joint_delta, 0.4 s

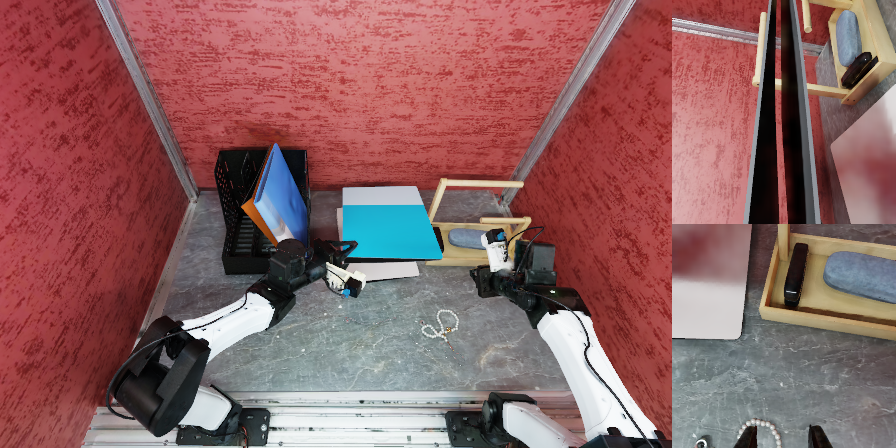R joints -4 61 51 -38 -10 -10, 308 -298 196, 68 12 -73, 17 -99 -1, 27. L joints -31 83 43 33 23 81, 343 18 242, 58 -81 -13, -23 -1 -97, 21. Camera -110 66 895, 63 -1 -78, 0 -100 2

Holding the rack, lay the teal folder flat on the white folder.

R500500500500501504499 L531598517548509623479
